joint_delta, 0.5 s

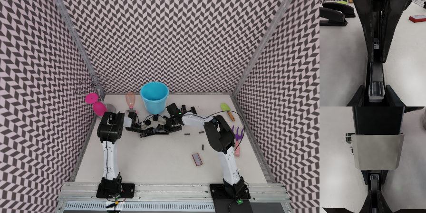R joints 36 126 89 -21 -35 -42, 363 81 61, 0 72 -69, 100 -1 -1, 9. L joints -5 128 66 -16 67 76, 365 115 12, -1 -92 -38, -100 0 2, 31. Camera -120 53 885, 64 2 -77, 1 -100 -2

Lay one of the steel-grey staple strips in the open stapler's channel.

R500511501498500499495 L500500500500500500488
